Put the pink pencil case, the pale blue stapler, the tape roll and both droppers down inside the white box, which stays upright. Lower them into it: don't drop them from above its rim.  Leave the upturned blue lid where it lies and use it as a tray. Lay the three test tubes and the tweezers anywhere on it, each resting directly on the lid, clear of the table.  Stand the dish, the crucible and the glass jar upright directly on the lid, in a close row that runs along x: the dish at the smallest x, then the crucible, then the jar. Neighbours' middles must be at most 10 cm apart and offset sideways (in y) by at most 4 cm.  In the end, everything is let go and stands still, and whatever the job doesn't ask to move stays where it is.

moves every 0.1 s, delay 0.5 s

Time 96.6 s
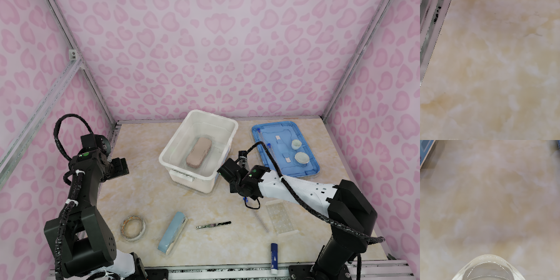C551 R530699361510582557599490496045 L403689364486591539594500534084

R514477541505497507490
R512478543506497507490
R512480545506497507490
R513483544506497507490
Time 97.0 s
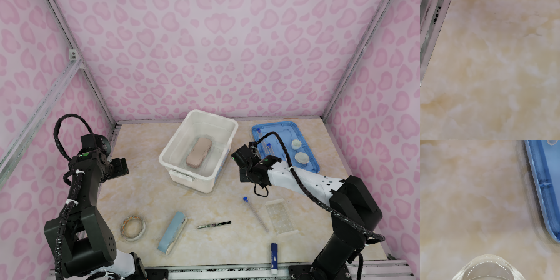C551 R541700371512583555599490494045 L403689364486591539594500534084

R514483544506497507490
R515481545507496506490
R515480546507496506490
R515479546508496506490
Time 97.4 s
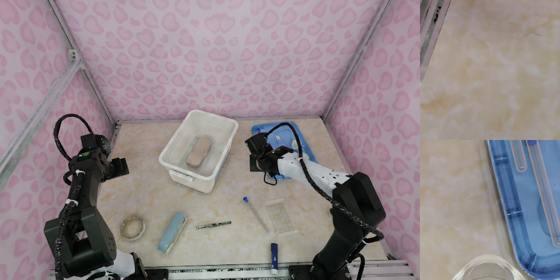C551 R551698380513583555599491491045 L403689364486591539594500534084

R516479546508496506490
R517480546508496506490
R517480546509496506490
R518480547509496506490
